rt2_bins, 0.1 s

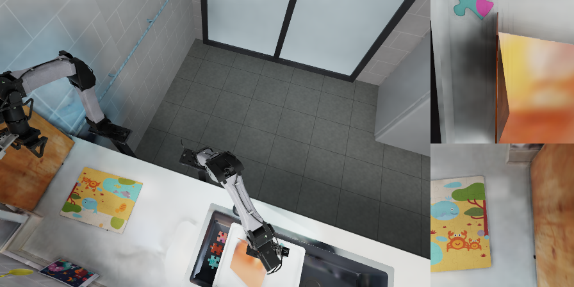R 275 -295 500, 47 1 -88, -1 -100 -2, 92. L 273 594 240, 0 15 -99, 100 4 1, 30. Camera 392 458 1323, -41 -15 -90, -34 94 0

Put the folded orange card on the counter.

0 128 128 128 128 128 128 0 128 128 126 128 128 128 172
